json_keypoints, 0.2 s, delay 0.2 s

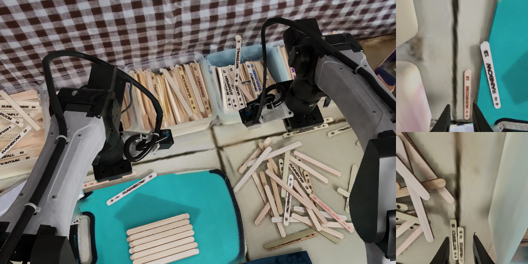R 461 -265 43, 5 1 -100, 100 3 5, 26. L 444 97 49, 5 1 -100, -100 -5 -5, 24. Camera 147 6 758, 42 -10 -90, -22 -97 1
{"right": {"points": [456.0, -267.0, 163.2, 438.5, -266.0, 42.3, 484.4, -264.6, 44.4]}, "left": {"points": [438.4, 95.9, 169.2, 421.8, 96.1, 48.3, 465.9, 98.4, 50.3]}}

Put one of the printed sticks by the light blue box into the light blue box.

{"right": {"points": [450.9, -263.2, 129.8, 425.5, -264.2, 10.3, 471.9, -262.0, 9.4]}, "left": {"points": [439.5, 100.7, 144.2, 419.9, 101.7, 23.8, 464.2, 103.6, 24.8]}}
